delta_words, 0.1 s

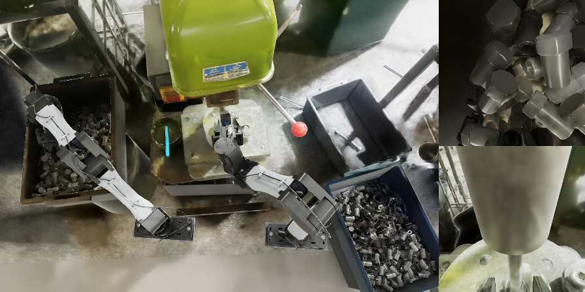R -11 1013 453, -14 28 95, 99 0 15, 31. L -631 1094 390, -39 86 -32, 79 49 36, 21. Camera 1170, -2 94 34, 100 3 0

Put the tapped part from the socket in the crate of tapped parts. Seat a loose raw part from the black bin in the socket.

R close 3 L right 1 down 2 near 1 ccw 1 tipleft 1 close 3
